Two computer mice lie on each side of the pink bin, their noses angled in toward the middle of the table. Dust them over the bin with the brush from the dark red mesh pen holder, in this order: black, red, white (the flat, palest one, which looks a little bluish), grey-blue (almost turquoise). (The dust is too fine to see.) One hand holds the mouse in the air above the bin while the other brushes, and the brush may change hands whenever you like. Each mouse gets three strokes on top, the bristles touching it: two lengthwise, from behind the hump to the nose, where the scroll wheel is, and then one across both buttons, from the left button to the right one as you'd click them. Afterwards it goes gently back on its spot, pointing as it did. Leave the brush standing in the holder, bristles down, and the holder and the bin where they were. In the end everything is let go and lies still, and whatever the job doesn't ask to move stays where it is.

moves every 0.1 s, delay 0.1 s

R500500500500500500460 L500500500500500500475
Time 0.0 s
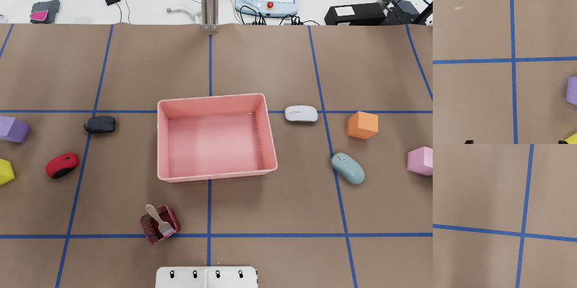C569 R687624331503600501599496510088 L294620316498600502600502497088

R500500500500500500460 L500500500500500500475
R500500500500500500460 L500500500500500500475
hold
R500500500500500500460 L500500500500500500487
R500500500500500500468
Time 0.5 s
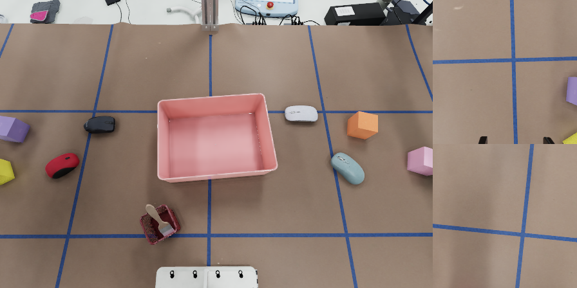C569 R687624331503600501599496510058 L294620316498600502600502497062

R500500500500500500483
R500500500500500500485
R500500500500500500490
hold
hold
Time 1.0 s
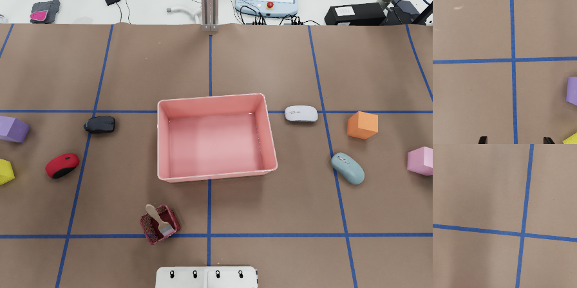C569 R687624331503600501599496510033 L294620316498600502600502497063

hold
L508504505500505500500
L532513519499517501500
L570528536499536502500
L616546551498556502500
L605541544499550502500
L641554543499562500500
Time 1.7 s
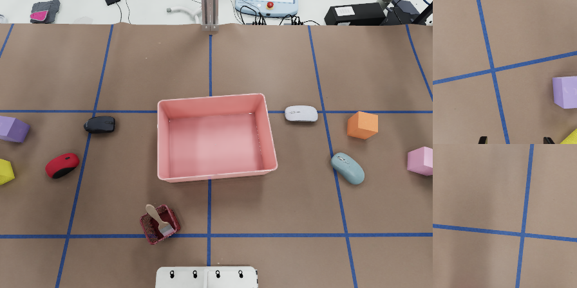C569 R687624331503600501599496510033 L308626323497600502596503473063

L610542529499547500500
L645554524499558498500
L614541515499545498500
L646552506500555496500
L613539501500542496500
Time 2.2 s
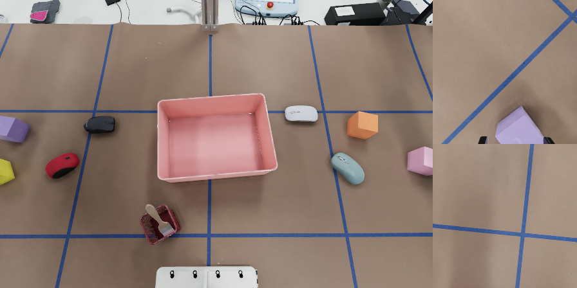C569 R687624331503600501599496510033 L345640332498600502567502426063

L636546491500548495500
L603534491500536496500
L611535484500538495500
L595529483500532495500
L571521486500523496500
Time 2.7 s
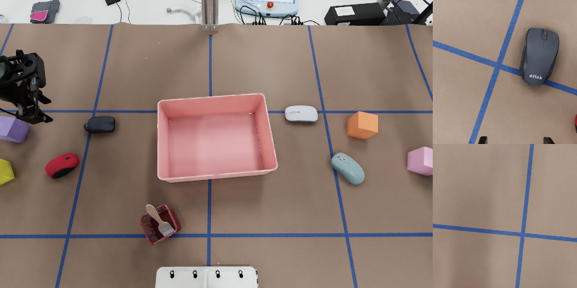C569 R687624331503600501599496510033 L381652331504600501529500404063

L547514490500515497500
L526508494500508498500
L513504497500504499500
L506502498
L503501499
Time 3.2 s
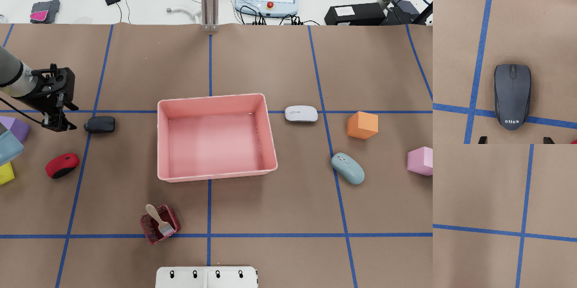C569 R687624331503600501599496510033 L395656328507600500513499401063

hold
hold
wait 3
R487501502499497500500
R450504506496488501500
R395508507492476502500
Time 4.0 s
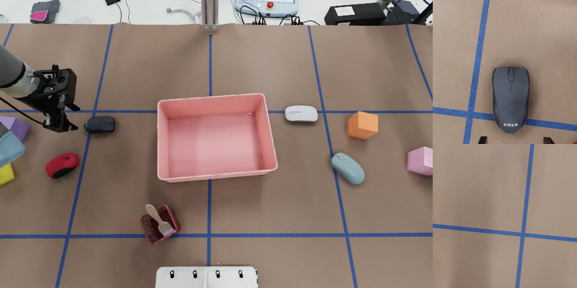C569 R686625331503600501599496510033 L395656327507600500513499401063

R400506507493477502500
R352510497489467503500
R382507495492474503500
R338510477488464504500
R373507478491472504500
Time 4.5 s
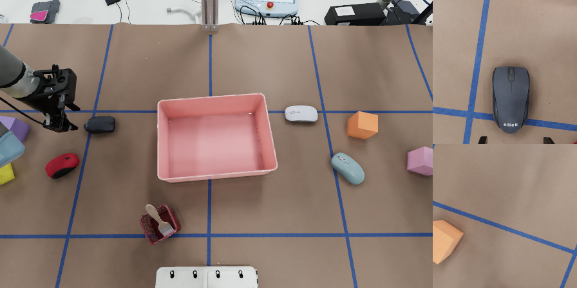C569 R654627332502600493593500536033 L395656327507600500513499401063

R334508455487462506500
R372506461490471505500
R404504468492478504500
R382502448490472506500
R363500428488467508500
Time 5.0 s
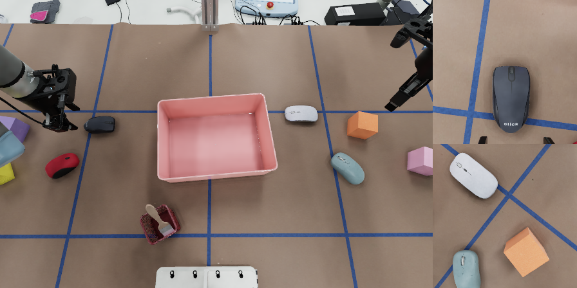C569 R614629323501599483578510562033 L395656327507600500513500401063

R382499435490471507500
R412498449492478505500
R418496445492479505500
R433495451493482505500
R448496461495486504500
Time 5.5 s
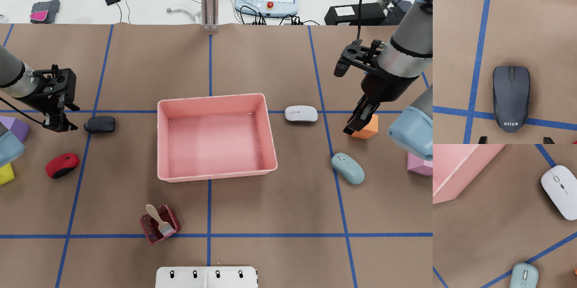C569 R583629306501596474558521579033 L395656327507600500513499401063

R465496473496491503500
R480498485498495502500
R490498492
R495499496
R497499498
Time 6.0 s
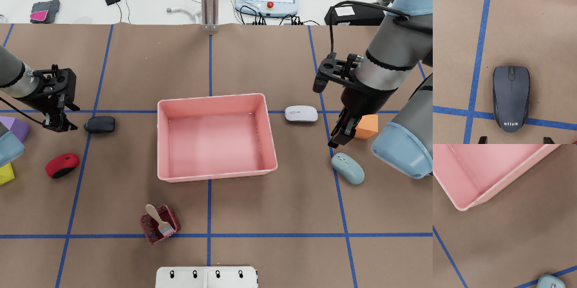C569 R572629299501595470549525583033 L395656327507600500513499401063

R498499499
hold
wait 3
R496502502500499500500
R483508504499495500500
R462516507497490500500
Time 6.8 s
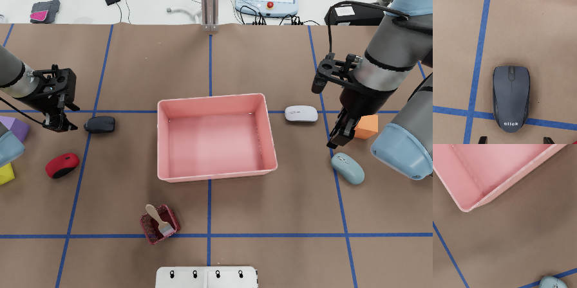C569 R571628298501595470548526584033 L395656327507600500513499401063

R436526508495484501500
R408532507493477502500
R381536502491471503500
R401528499493476502500
R384526490492473503500
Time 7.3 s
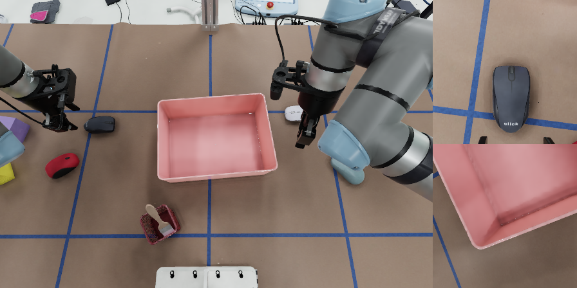C569 R550636300505594466532531589033 L395656327507600500513499401063

R368521479491470504500
R393516480492476503500
R375511469491472504500
R365503456489469505500
R392500462491475504500
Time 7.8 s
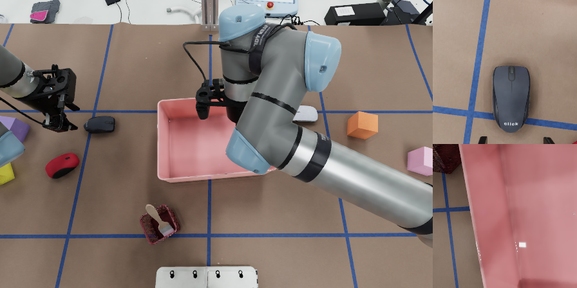C569 R515642296512591460505540592033 L395656327507600500513499401063

R382493450490473504500
R381485441490472505500
R407487451492478504500
R407481445492477504500
R415477445492479504500
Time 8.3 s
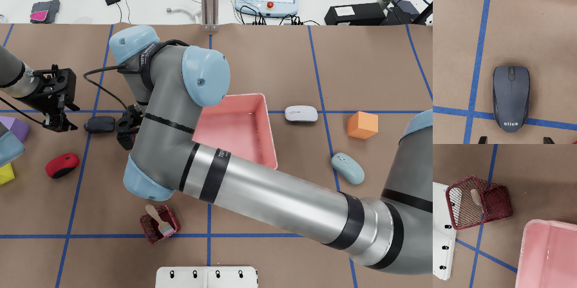C569 R480640281519587455478548585033 L395656327507600500513499401063

R423476447492480504500
R438479456493484503500
R459485469495489502500
R476491481497494501500
R488495490499497500500
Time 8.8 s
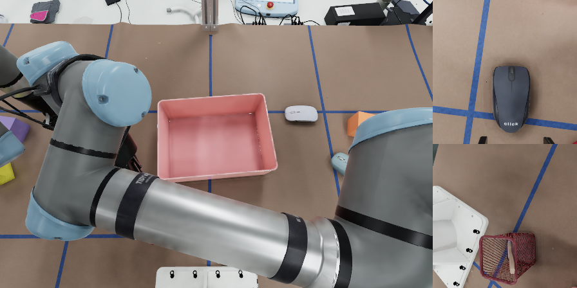C569 R459633268524585453461553575033 L395656327507600500513499401063

R495498496
R498499498
hold
hold
hold
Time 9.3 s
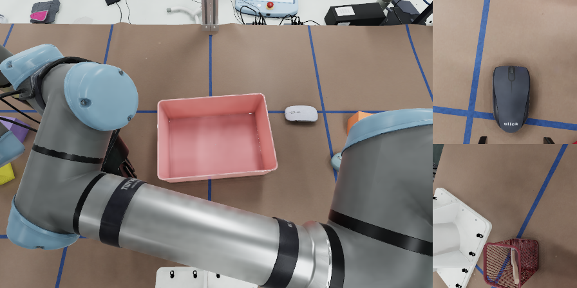C569 R457632266525584453460554574033 L395656327507600500513499401063

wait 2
R501504499 L504504501501500496510
R502508497 L507508501502500491510
R503512495500499500500 L510512502502501487510
R504515493 L511515501502501485510
R505517492 L512516501502501483500
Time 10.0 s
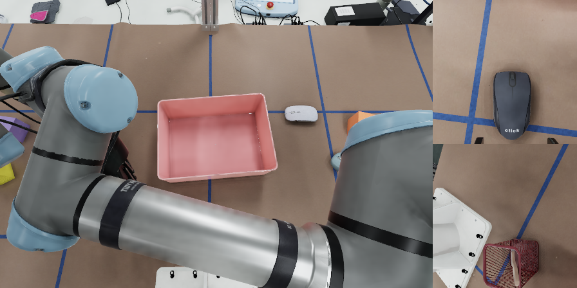C569 R457633265526585453460553574033 L397657328513599502512500401071

R505518492 L512517501502501483500
R505517492500499500500 L512517501502500482500
R505517492 L511517501502500482500
R505517492500498500500 L512517501502501482500
R505517492 L513517502502501482500
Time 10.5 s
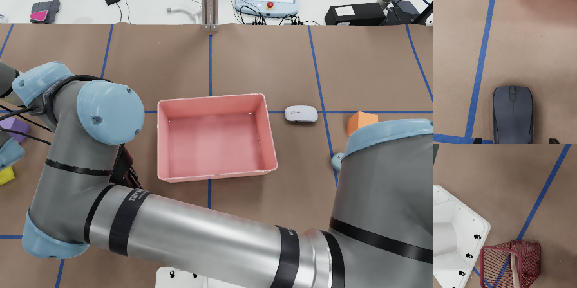C569 R458638263526584453459554574033 L401662328531595504512500401073

R505517492 L513517501502501482500
R505517492 L513517501502501482500
R506517492 L512517501501500487500
R506517492 L511518501501500491500
R505513494 L508513500500500495500
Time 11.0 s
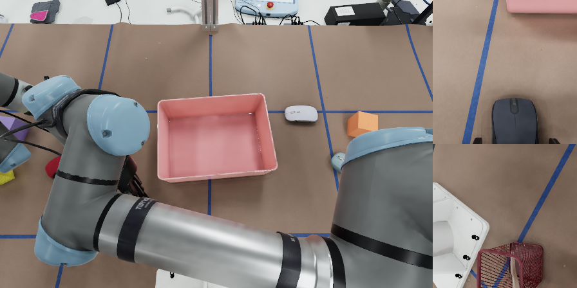C569 R459643260527584454458554573033 L405667329547588505511500401073

R504509496 L505509500
R502506498 L503505500
R502503499 L501502500
R501502500500500500467 L500501500500500500460
R501501500500500500467 L499500501500500500460
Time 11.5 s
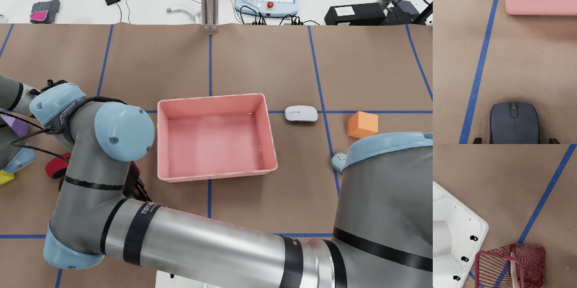C569 R460645259527584454458554573033 L406670329550586505511500401073

R501501500500500500467 L499500501500500500460
hold
R500497501500500500476 L499496500500500500460
R499494501500500500490 L500493500500500500460
R499488502500500500494 L500489500500500500460
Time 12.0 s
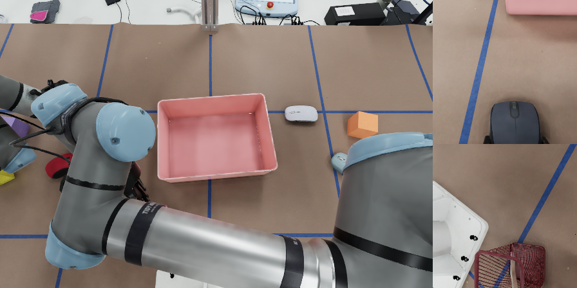C569 R460645259527584454458554573006 L407670329550586505511500401053

R498483503500500500494 L500485500500500500460
R497479504500500500494 L499483501
R496476506 L500481501
R496474506 L500481501
R496473506 L501480500
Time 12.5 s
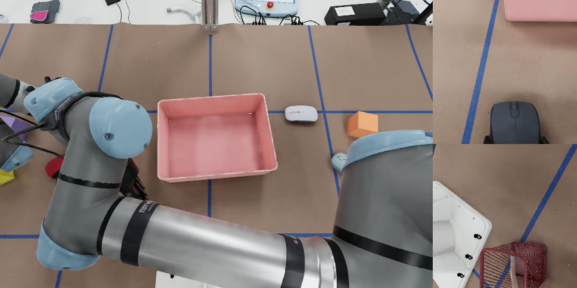C569 R460641260527584454458554573006 L407666329550586505510500401053

R496473505 L501480500
R496473505 L502480500
R495473505 L502481500
R495473505 L503481500
R495473506 L503481500
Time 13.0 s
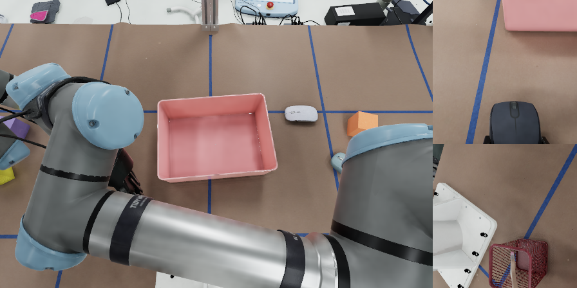C569 R460635261527584454458554573006 L408661329550586505510500401053

R496473506 L503481499
R496473506 L504481499
R496473505 L504481499
R496473505 L505481499
R496473505 L505482499
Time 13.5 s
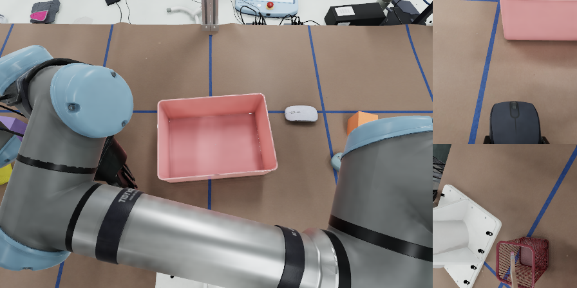C569 R459628262527584454458554573006 L410656328550586505510500401053

R496473505 L506482499
R496472505 L506482499
R496472505 L507482499
R496472505 L507482499
R496478504 L505486500
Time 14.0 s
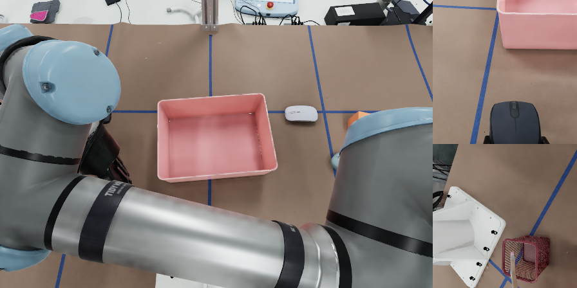C569 R458621263527584454458554573006 L412651328550586505510500401053

R497484504 L503490500
R497490503 L501494500
R498493502 L499496500
R498495502 L498497500
R498496501 L498498500
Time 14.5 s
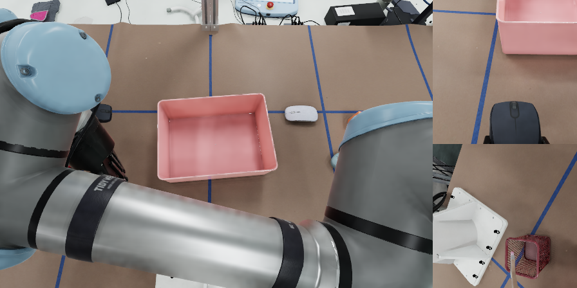C569 R458617264527584454458554573006 L413648328550586505510500401053

R498496501 L499499500
R499497501 L499500500
hold
hold
hold
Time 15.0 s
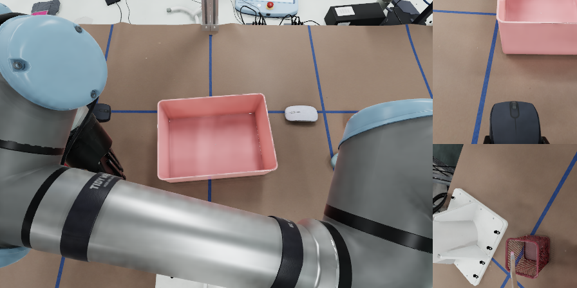C569 R457615264527584454458554573006 L413648328550586505511500401053

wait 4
R501501501
R502501505501503500494
R504501513502508500494
R507501522504514500494
R510500531506520500494
R513498540508525500494
R517495547508531500494
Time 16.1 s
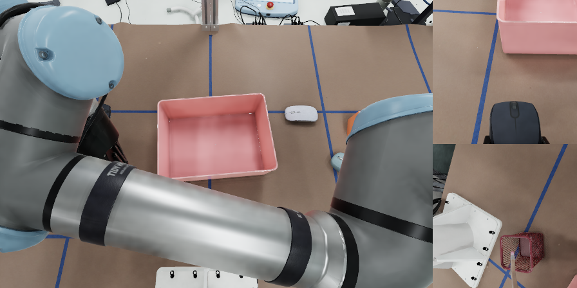C569 R459616269523586454466552579006 L413648328550586505510500401053

R521492554509535501494
R526488558509539501494
R531483561508542501494
R536477563507545502494
R540472563506546502494
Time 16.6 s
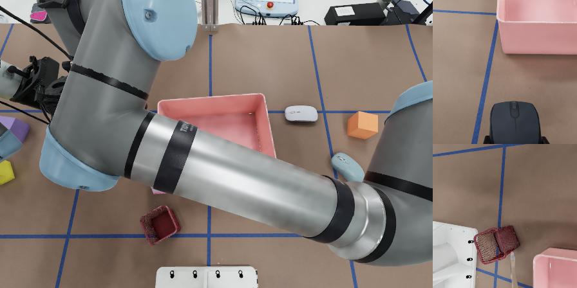C569 R465613285506590457497544590006 L413648328550586505510500401053

R544466561504547503494
R548462558503547503494
R551457553501547504494
R553454548499545504494
R555451542498543504494
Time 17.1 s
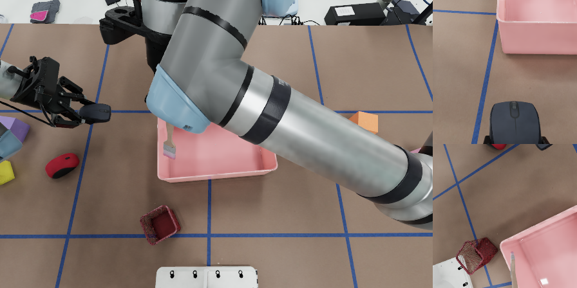C569 R478604303483592463539540583006 L413648328550586505510500401053

R555450535496541505494
R554450528496538505494
R551452522495535505494
R548455516495531504494
R543459512495527504494
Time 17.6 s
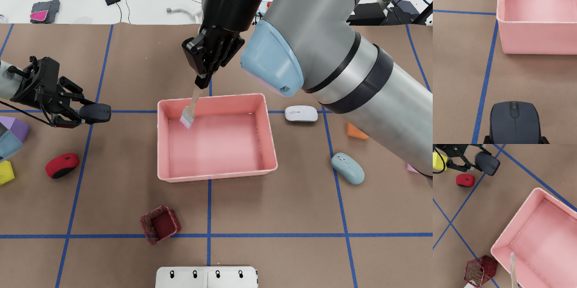C569 R494589313465589471568545558006 L413648328550586505510500401053

R537464508495522503494
R530471505496517503494
R522479503497512502494
R514486501498508502494
R508492500499505501494
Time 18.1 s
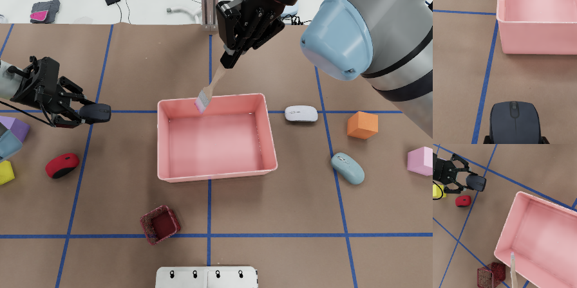C569 R505579316457587476577549540006 L413648328550586505510500401053

R504495500
R502497500
R501498500
hold
hold
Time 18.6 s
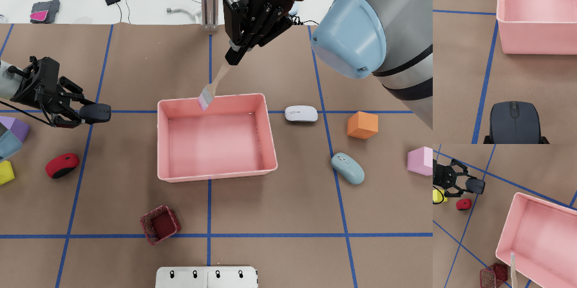C569 R506578316455586477578550537006 L413648328550586505510500401053

hold
L509499501501499500490
L534497501504497498490
L571492500507495494490
L614483496510491488490
L601483495509492489490
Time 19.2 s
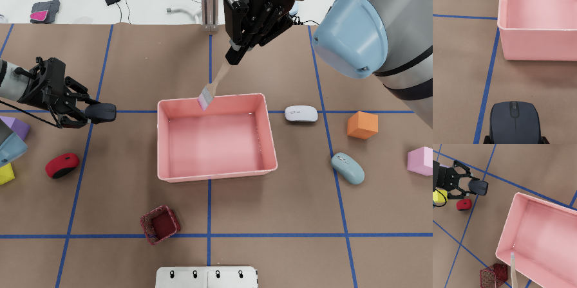C569 R506578316455586477578550537006 L420647328551585508513502401053

L627472487510489483490
L644459477509486477490
L618464479507489480490
L629451470505487475490
L593461476503490481490
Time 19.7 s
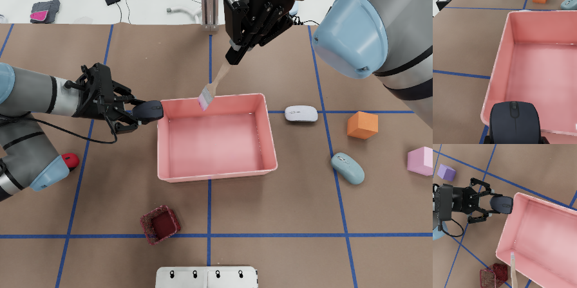C569 R506578316455586477578550537006 L457639324563574523525509404053

L598452470501489478490
L592450468500489477490
L579454470499490479490
L557465477499493484490
L535477485499495490490
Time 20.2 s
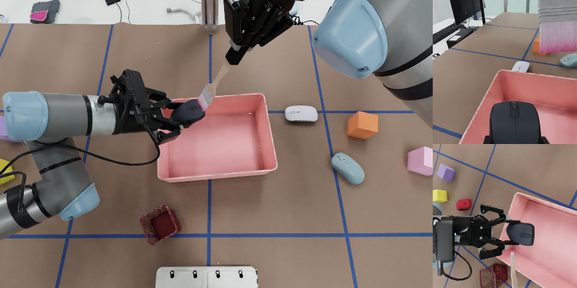C569 R506578316455586477578550537006 L485626316575558532537503407053

L519487492499497494490
L509493496500499497490
L505496498
L503497499
L502498499
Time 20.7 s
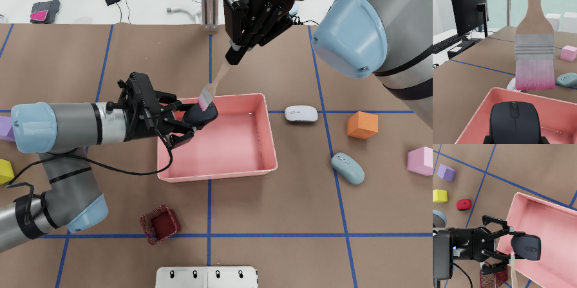C569 R506578316455586477578550537006 L491622313577553534540500408053

hold
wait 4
R496504499
R491508498501500499494
R487511497
R484514497501501498494
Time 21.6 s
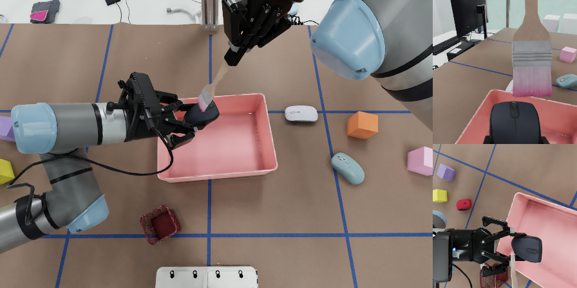C569 R505578316456587477578550537006 L492621313578553534540500408053

R482515496501501497494
R483514496501501497494
R484516497
R486517498
R486519499
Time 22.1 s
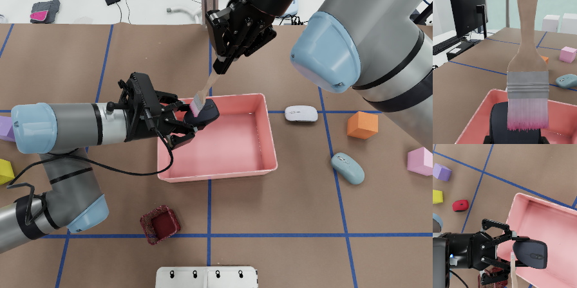C569 R500583315458588478580548537006 L492622312578553534540500408053

R487520499
R487521499
R487522499
R490518499
R494518500
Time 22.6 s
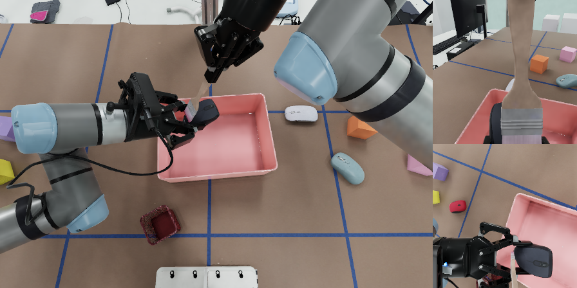C569 R497589314458588478580547537006 L492622312578553534540500408053

R499519501
R503521502
R505521502
R508512504
R511502505
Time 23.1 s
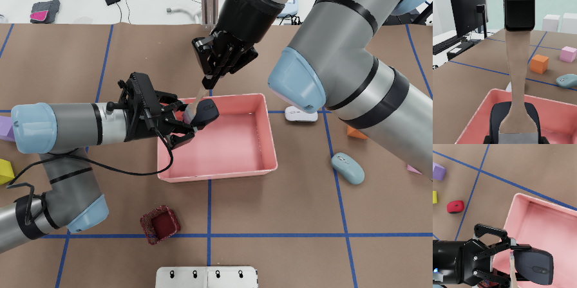C569 R496594314458588479580547537006 L492622313578553534540500408053

R514494506
R515490507
R518488509
R520489509
R521490510
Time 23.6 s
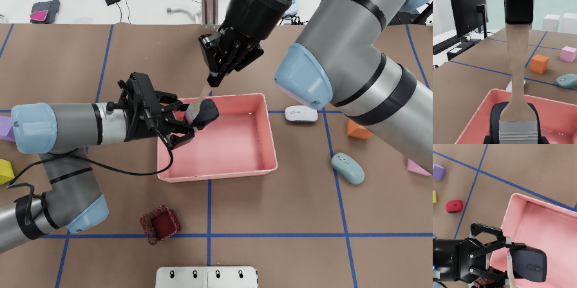C569 R499592316458588478580547537006 L492622313578553534540500408053

R521491510
R522493510
R523494511
R524494511
R523495510
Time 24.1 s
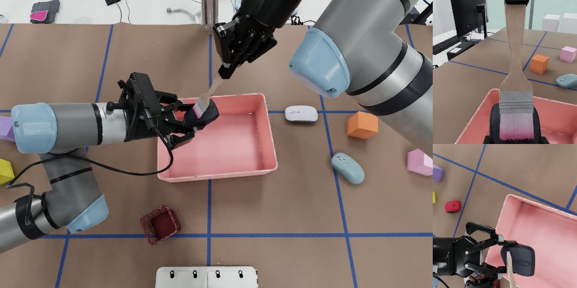C569 R504590318458588478580547537006 L492622313578553534540500408053

R523498510
R523500511
R524502511
R524504511
R516498507
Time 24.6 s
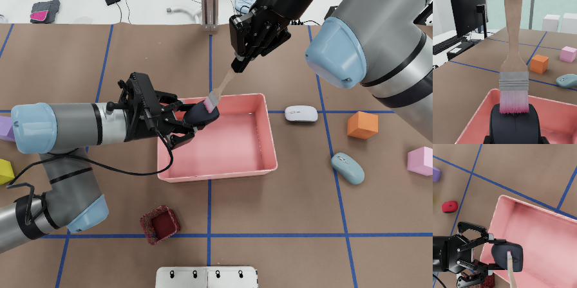C569 R510589321458588478580547537007 L492622313578553534540500408053

R508492503
R500486500
R495482498
R491479497
R492481497
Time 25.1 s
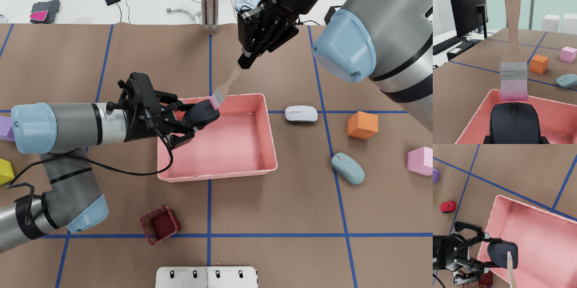C569 R512587322458588478580547537006 L492622313578553534540500408053

R489487495
R486494494
R483499492
R480503491
R479505490
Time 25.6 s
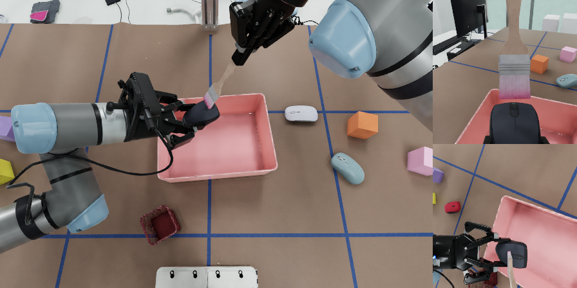C569 R509584320458588478580547537006 L492622313578553534540500408053

R479507491
R479509491
R479510491
R480512491
R480513491
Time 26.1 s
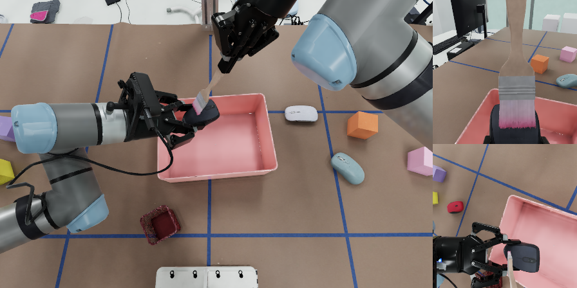C569 R502586317458588478580547537006 L492622313578553534540500408053

R480513491
R480513492
R482512492
R488515495
R494518498
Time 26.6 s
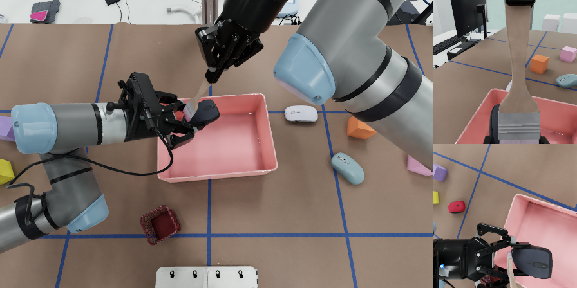C569 R497590315458588478580547537006 L492622313578553534540500408053

R500520500
R503521501
R508513503
R511503505
R514495506
